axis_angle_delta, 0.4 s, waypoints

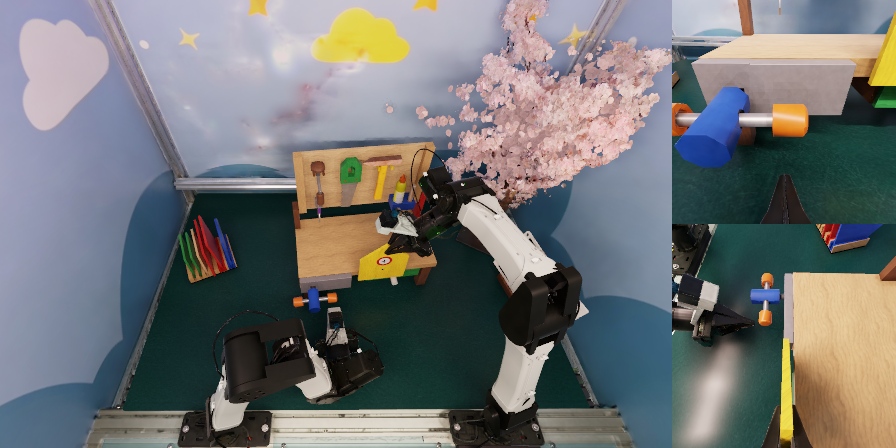R 338 -71 238, -7 69 -72, 99 12 1, 6. L 243 66 63, 98 12 -18, 12 -99 0, 0. Camera -124 68 897, 63 -1 -77, -1 -100 1

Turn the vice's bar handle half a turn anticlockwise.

right position: -0.2 -0.1 -0.1; rotation: -0.34 0.92 0.18 0.6; gripper: 0.0
left position: 0.0 0.0 0.0; rotation: 0.96 0.27 -0.04 0.1
